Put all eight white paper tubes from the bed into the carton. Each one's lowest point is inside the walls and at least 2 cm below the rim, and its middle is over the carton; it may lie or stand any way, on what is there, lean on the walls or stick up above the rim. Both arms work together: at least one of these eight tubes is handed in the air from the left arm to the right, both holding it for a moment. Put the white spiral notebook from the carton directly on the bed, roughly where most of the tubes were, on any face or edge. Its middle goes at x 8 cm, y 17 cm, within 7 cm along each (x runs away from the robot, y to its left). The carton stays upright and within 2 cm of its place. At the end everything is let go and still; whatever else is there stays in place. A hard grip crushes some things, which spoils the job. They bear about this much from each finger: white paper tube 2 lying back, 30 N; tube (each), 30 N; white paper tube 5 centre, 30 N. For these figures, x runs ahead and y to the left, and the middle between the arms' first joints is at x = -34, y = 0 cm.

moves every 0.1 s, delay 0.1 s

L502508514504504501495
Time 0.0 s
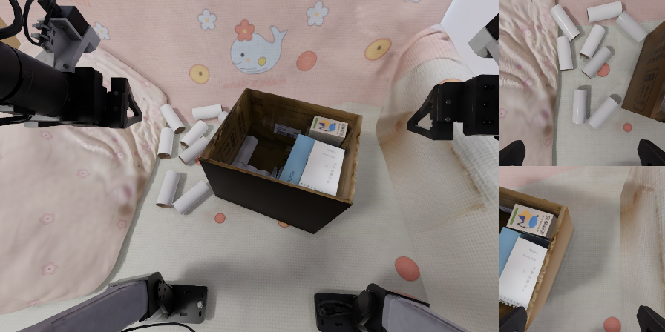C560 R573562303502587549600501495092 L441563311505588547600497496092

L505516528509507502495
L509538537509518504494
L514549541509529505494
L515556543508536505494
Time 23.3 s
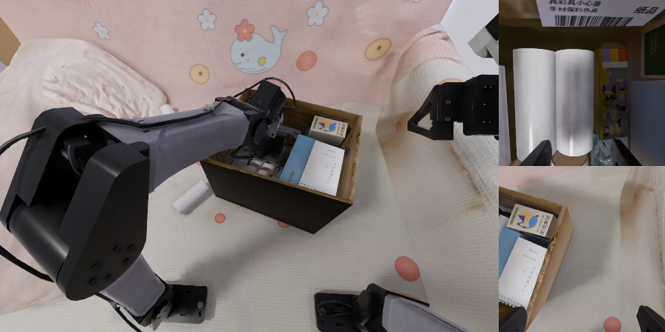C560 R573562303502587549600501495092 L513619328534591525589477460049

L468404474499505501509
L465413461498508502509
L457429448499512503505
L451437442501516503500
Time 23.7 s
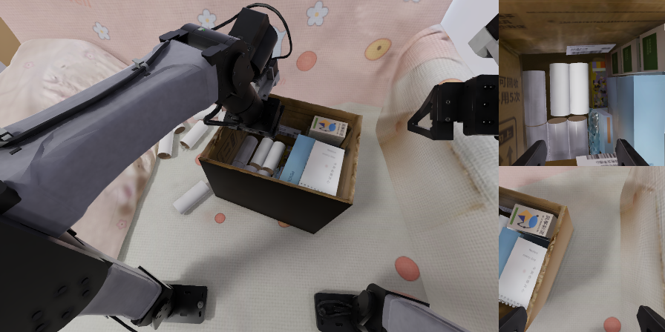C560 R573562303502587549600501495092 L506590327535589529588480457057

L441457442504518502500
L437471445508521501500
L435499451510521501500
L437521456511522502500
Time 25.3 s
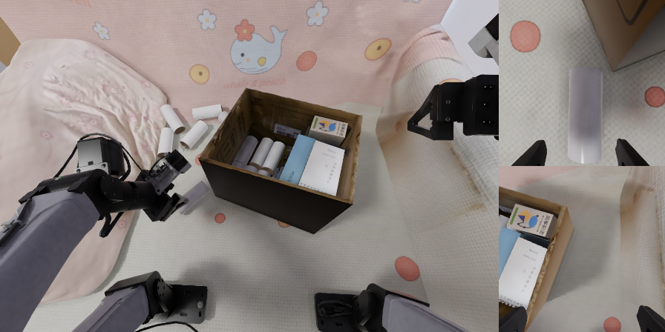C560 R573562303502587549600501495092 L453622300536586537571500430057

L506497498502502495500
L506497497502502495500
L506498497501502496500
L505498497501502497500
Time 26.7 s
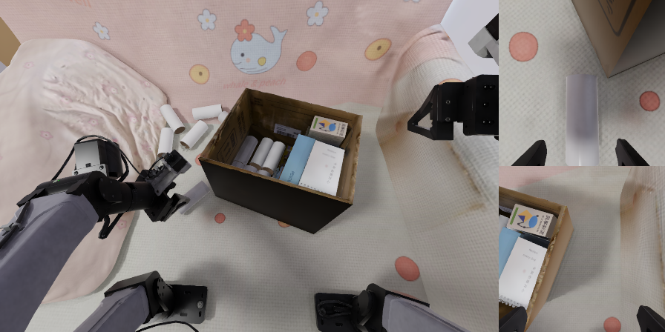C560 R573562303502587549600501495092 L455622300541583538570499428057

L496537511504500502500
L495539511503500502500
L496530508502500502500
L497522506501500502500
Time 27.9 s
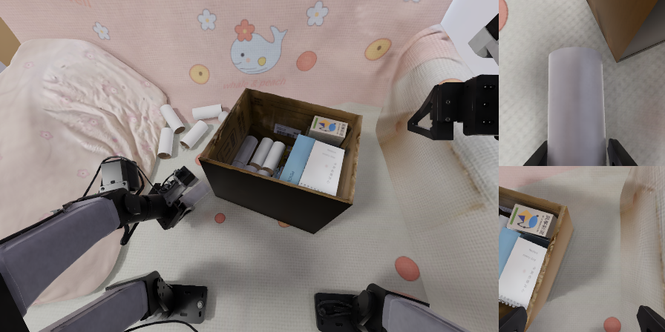C560 R573562303502587549600501495092 L455638299541584536569497428043

L499500502500500501494
L499500501500500501494
L499500501500500501494
L499500501500500501495
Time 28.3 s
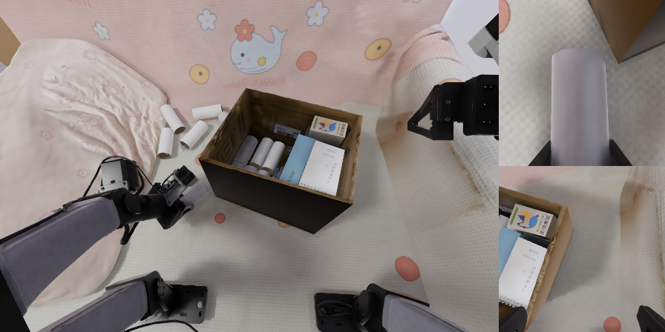C560 R573562303502587549600501495092 L454638299541583537569498428039

L499500501500500501507
L500487492495500499500
L501473483491501497500
L496445490494500497500
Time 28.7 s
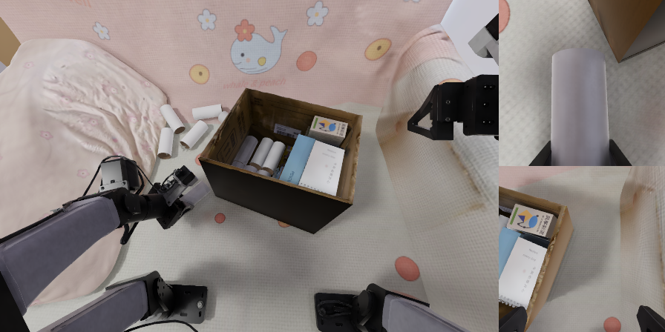C560 R573562303502587549600501495092 L454637299541584535569496428038

L490422499498498497500
L489410506501495498500
L493409506501493497500
L501412504500490496500
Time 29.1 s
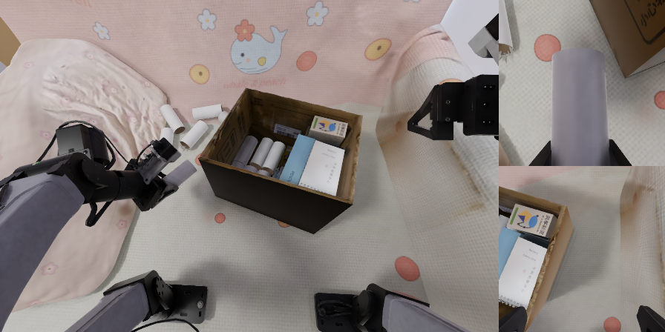C560 R573562303502587549600501495092 L449613305538583541571502430038

L505413506500487495500
L516416510500482495500
L526419515500480495500
L547435519499479493500
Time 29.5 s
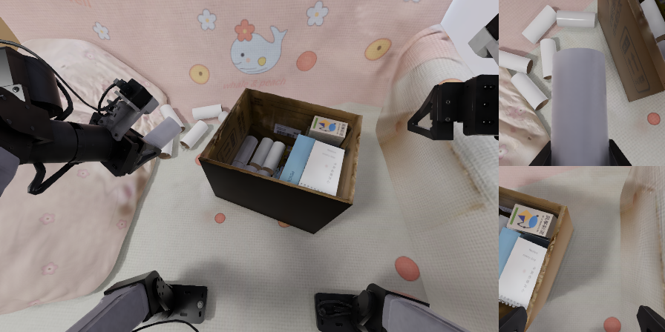C560 R573562303502587549600501495092 L450583313533579551578508438038

L558448524498477492500
L570477525495478492500
L574494528494477492500
L571516529494478494500
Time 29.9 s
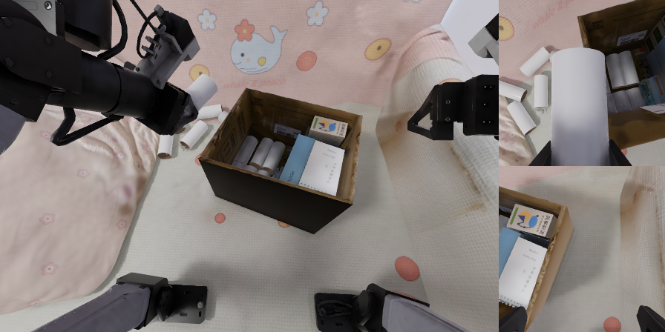C560 R573562303502587549600501495092 L474569319532579552583503444038

L569525533497480496500
L562535535500482496500
L559541536502484496500
L549552535503487496500
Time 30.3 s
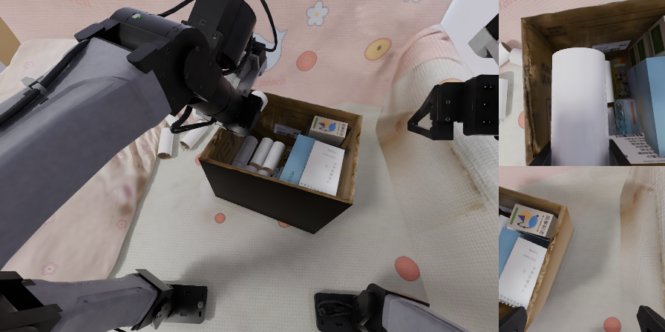C560 R573562303502587549600501495092 L499583325526585545588498452038

L541564531502490497500
L526567525502492498500
L516561521504494498500
L509550516505496498500
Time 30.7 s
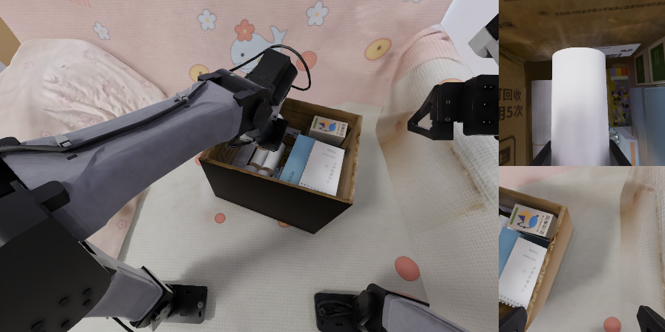C560 R573562303502587549600501495092 L510607330522588542590498457038

L506543514505497498500
L505532511504497498500
L502525507503497499500
L502512506503497499500
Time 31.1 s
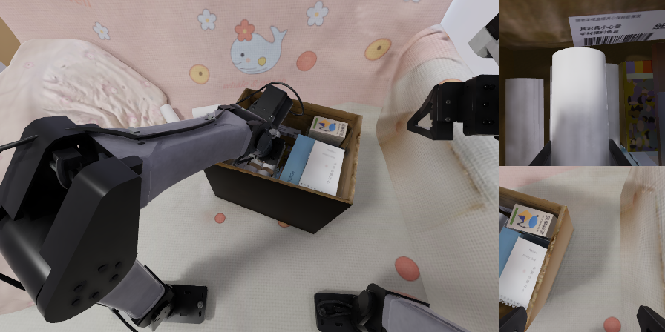C560 R573562303502587549600501495092 L510622332520589541591499458038

L502504506503497499500
L502500506503497499500
L501501504502497499500
L501501504502498499500
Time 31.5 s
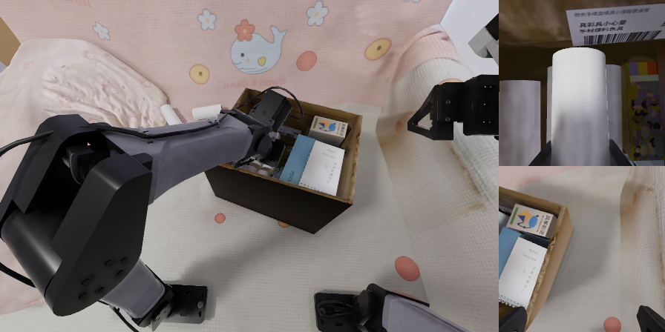C560 R573562303502587549600501495092 L510624332521588542591499458038

L500502503502498500500
L500502502
L499503501
L500502500
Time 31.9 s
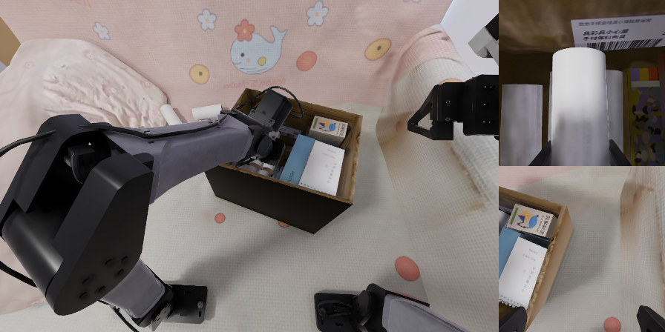C560 R573562303502587549600501495092 L510624333520587544592499460038

hold
hold
hold
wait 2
L500500499500500500514
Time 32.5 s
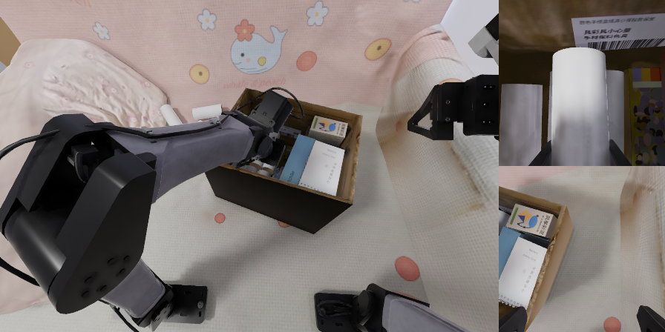C560 R573562303502587549600501495092 L511624333520587545592499460038

L500500499500500500511
L500501499500500500505
hold
hold
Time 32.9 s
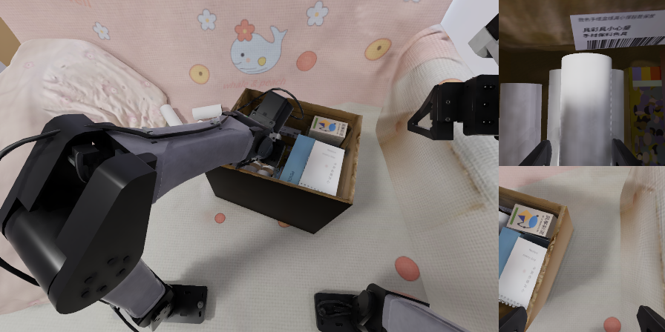C560 R573562303502587549600501495092 L511625333520587544592499460049

hold
L495492493497500502500
L490484486494500504500
L487462481493499505500
L487437481494498504500
